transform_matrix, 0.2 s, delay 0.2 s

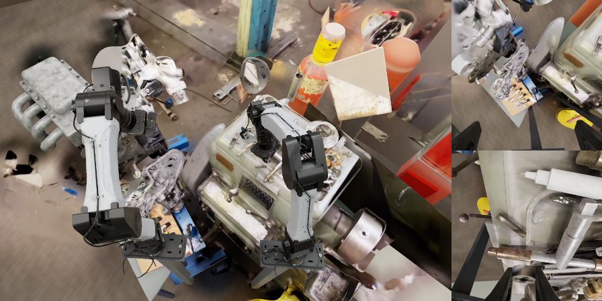R 330 -147 81, -9 -21 -97, 77 -64 6, 24. L 277 273 313, 44 -2 -90, -2 -100 1, 95. Camera -177 -7 952, 52 2 -85, 6 -100 1
right matrix: 0.631 0.770 -0.093 0.330 0.744 -0.635 -0.206 -0.147 -0.218 0.061 -0.974 0.081; gripper: 0.024
left matrix: 0.896 -0.020 0.443 0.277 -0.014 -1.000 -0.018 0.273 0.444 0.010 -0.896 0.313; gripper: 0.095

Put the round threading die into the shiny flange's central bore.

right matrix: 0.507 0.860 -0.061 0.368 0.826 -0.505 -0.252 -0.212 -0.248 0.077 -0.966 0.112; gripper: 0.000
